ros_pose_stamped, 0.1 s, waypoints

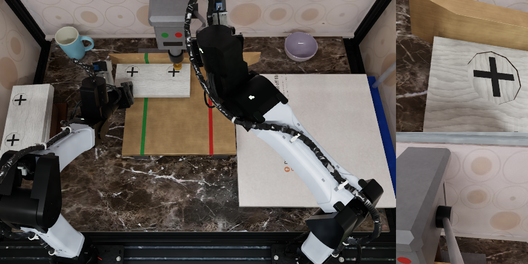R 460 -38 412, 96 9 -27, 10 -99 1, 32. L 492 233 119, 83 -15 -53, -1 -97 26, 60. Camera -6 -15 942, 39 1 -92, 0 -100 -1
right_pose: {position: {x: 0.4605, y: -0.0383, z: 0.4123}, orientation: {x: -0.794, y: -0.043, z: -0.606, w: 0.026}}
right_gripper: {position: 0.0318}
left_pose: {position: {x: 0.4920, y: 0.2330, z: 0.1186}, orientation: {x: 0.874, y: 0.059, z: 0.469, w: 0.116}}
left_gripper: {position: 0.0601}

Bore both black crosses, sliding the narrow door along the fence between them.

right_pose: {position: {x: 0.4605, y: -0.0385, z: 0.4123}, orientation: {x: -0.795, y: -0.039, z: -0.605, w: 0.028}}
right_gripper: {position: 0.0000}
left_pose: {position: {x: 0.4927, y: 0.2232, z: 0.1176}, orientation: {x: 0.874, y: 0.067, z: 0.471, w: 0.102}}
left_gripper: {position: 0.0604}
